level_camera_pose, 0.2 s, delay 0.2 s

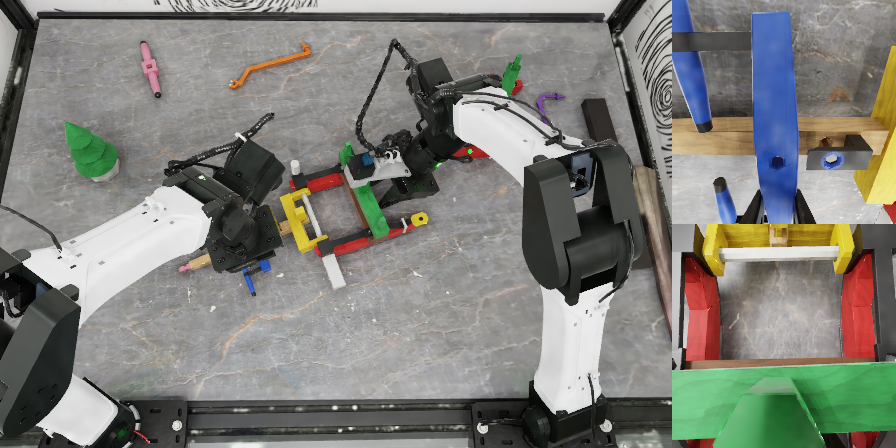R 82 810 367, -54 82 -20, -35 0 94, 39. L -104 804 259, 17 98 5, 92 -18 36, 17. Camera 853, 2 93 36, 100 -2 0
R521703342446582480465500594039 L474701315517598505592482536017

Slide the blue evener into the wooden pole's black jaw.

R521703342446582480465500594040 L474701315517598506592483535003
